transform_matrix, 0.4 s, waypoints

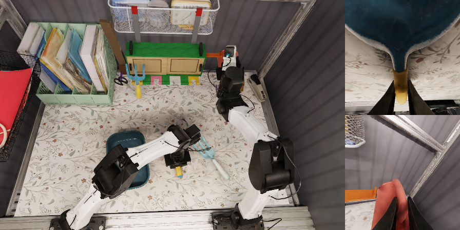R 579 -305 297, 93 -37 -4, -33 -88 34, 19. L 225 -79 15, -22 -8 -97, 17 -98 4, 23. Camera 12 -1 908, 46 -7 -89, -4 -100 5
right matrix: 0.159 -0.333 0.930 0.579 0.303 -0.880 -0.367 -0.305 0.939 0.340 -0.039 0.297; gripper: 0.019
left matrix: 0.962 0.167 -0.217 0.225 0.153 -0.985 -0.080 -0.079 -0.228 0.044 -0.973 0.015; gripper: 0.023

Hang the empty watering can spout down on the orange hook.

right matrix: 0.126 -0.348 0.929 0.585 0.299 -0.880 -0.370 -0.299 0.946 0.324 -0.006 0.299; gripper: 0.000
left matrix: 0.959 0.169 -0.227 0.223 0.155 -0.985 -0.075 -0.077 -0.236 0.037 -0.971 0.019; gripper: 0.000
